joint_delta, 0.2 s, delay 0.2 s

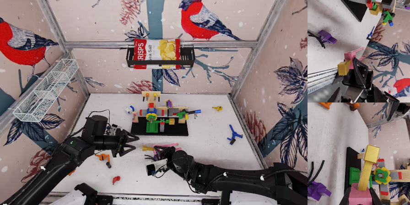R joints 66 69 25 24 19 -65, 197 6 153, 65 69 -32, 45 -1 89, 23. L joints -25 51 47 -35 38 -79, 193 98 225, 28 -81 -51, 43 -37 82, 44. Camera -120 -6 802, 70 4 -72, 3 -100 -2

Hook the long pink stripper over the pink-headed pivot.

R498480506534506501489 L497500493519506493499
